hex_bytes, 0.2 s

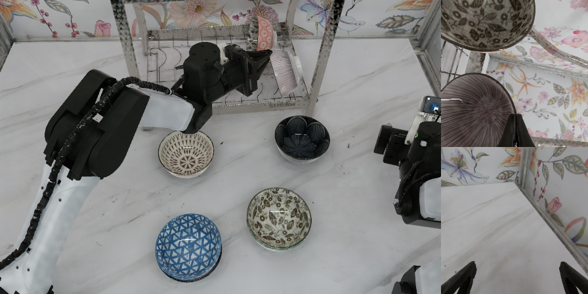R 393 627 483, 35 35 87, 94 -9 -34, 93. L 101 570 654, 78 0 63, -13 -98 17, 5. Camera 708, 0 81 58, 100 0 0

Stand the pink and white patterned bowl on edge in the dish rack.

8008008008008008000007DC8268409278498C5FFF
